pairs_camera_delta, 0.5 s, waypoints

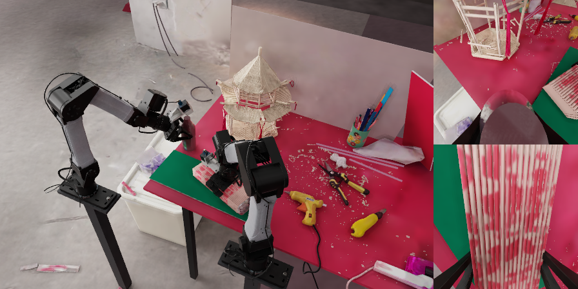R 30 140 1304, -6 49 87, 71 -59 38, 89. L -109 -48 1412, 78 26 57, 27 68 -68, 56. Camera 1062, 0 -70 -71

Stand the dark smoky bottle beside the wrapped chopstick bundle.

R: position x=+6 y=-50 z=+1 rotation rx=+0.1 ry=-3.9 rz=-2.8 grip=-11 | L: position x=-2 y=-7 z=-7 rotation rx=-0.1 ry=+0.1 rz=+0.0 grip=-14
